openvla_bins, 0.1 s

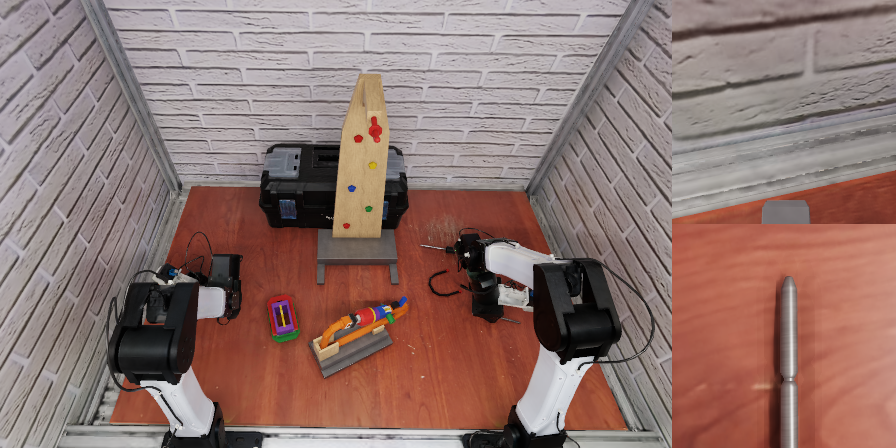R 394 227 945, 40 66 64, -25 75 -61, 31. L -402 174 906, -92 4 40, 24 -75 61, 54. Camera 887, 1 -63 -78

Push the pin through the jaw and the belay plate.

128 128 128 128 128 128 65 128 128 128 128 128 128 120
